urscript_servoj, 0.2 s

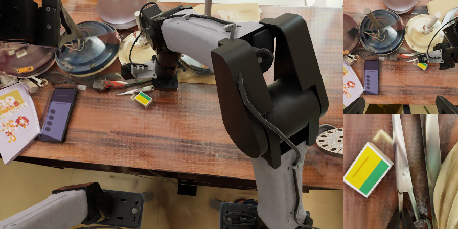R joints 36 128 98 -54 -10 -64, 345 87 14, -3 20 -98, 99 17 0, 5. L joints 13 76 98 -84 6 10, 273 247 308, 47 1 -88, 2 -100 0, 92. Camera 59 4 546, 35 8 -93, 10 -99 -4
servoj([0.6216, 2.2378, 1.7049, -0.9370, -0.1768, -1.1155]) # right
rq_move(240) # right
servoj([0.2253, 1.3240, 1.7036, -1.4589, 0.1102, 0.1799]) # left
rq_move(0) # left

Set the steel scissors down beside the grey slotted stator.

servoj([0.6175, 2.1987, 1.7662, -1.0435, -0.1669, -1.1223]) # right
rq_move(255) # right
